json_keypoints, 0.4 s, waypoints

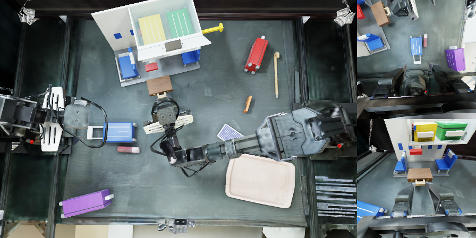R 88 64 84, 91 24 -33, 25 -97 0, 28. L -17 279 205, 1 -30 -95, -100 -1 0, 62. Camera -112 0 867, 17 1 -99, 1 -100 -1
{"right": {"points": [-21.4, 35.6, 123.5, 82.2, 87.6, 84.3, 94.3, 41.4, 84.1]}, "left": {"points": [-17.5, 314.6, 319.4, -57.9, 278.0, 204.8, 24.5, 279.0, 205.1]}}

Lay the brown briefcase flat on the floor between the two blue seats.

{"right": {"points": [52.5, 67.1, 88.9, 157.6, 113.1, 49.3, 166.6, 77.7, 48.9]}, "left": {"points": [-17.4, 314.9, 319.3, -57.9, 278.2, 204.7, 24.6, 279.2, 205.0]}}
